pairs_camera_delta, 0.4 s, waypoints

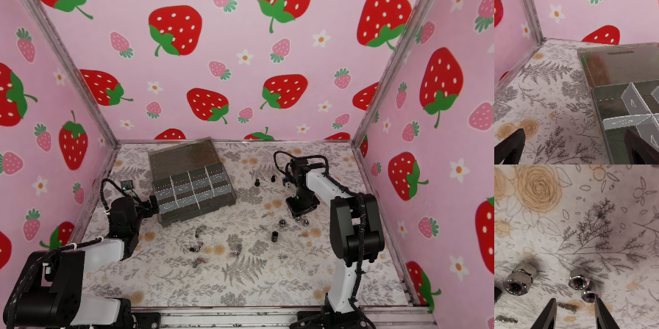R 191 181 937, 0 65 76, 91 -32 27, 39. L -389 119 917, -21 -45 87, 98 -15 15, 95. Camera 892, 0 -63 -78

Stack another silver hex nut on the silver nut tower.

R: position x=+2 y=+5 z=+6 rotation rx=+0.5 ry=-0.7 rz=-1.0 grip=+1 | L: position x=+0 y=+0 z=+0 rotation rx=+0.0 ry=+0.0 rz=+0.1
